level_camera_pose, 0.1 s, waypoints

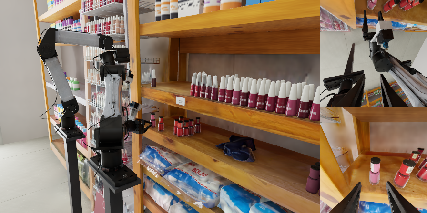R -67 349 1105, 73 8 68, 68 -4 -73, 56. L -211 189 1057, 19 95 -26, 60 -33 -73, 34. Camera 379, 0 23 97, 100 0 0
R483587526573508568568496427056 L447547514519595474560467427034

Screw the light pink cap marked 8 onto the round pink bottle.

R481584523574508567567499426057 L447547514519595474560468427035
